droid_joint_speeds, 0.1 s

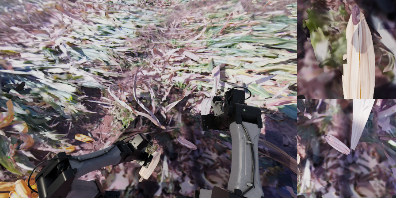R joints -13 77 99 -85 -5 -12, 274 -293 477, 45 -1 -89, 1 -100 1, 92. L joints -48 76 42 -29 -1 -17, 206 34 240, 31 -31 -90, -53 -84 11, 92. Camera -113 -19 1023, 70 5 -71, 6 -100 -1

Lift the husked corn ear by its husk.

[0.00, 0.00, 0.00, 0.00, 0.00, 0.00, 0.00, -0.05, 0.10, -0.04, 0.15, -0.05, -0.04, 0.00]
